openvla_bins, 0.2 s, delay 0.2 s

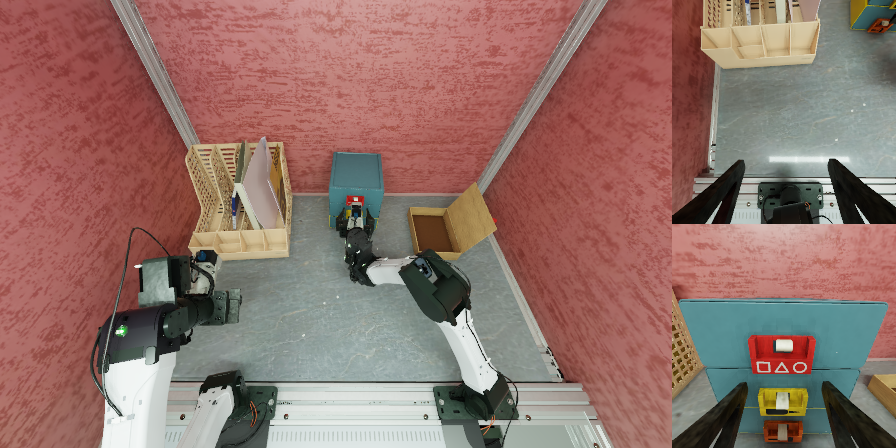R 68 -42 878, 6 -81 59, 100 3 -6, 75. L -268 177 578, -1 14 99, 100 0 1, 88. Camera 799, 1 -63 -78

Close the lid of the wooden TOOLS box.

127 131 125 127 127 128 207 128 128 128 128 128 128 240
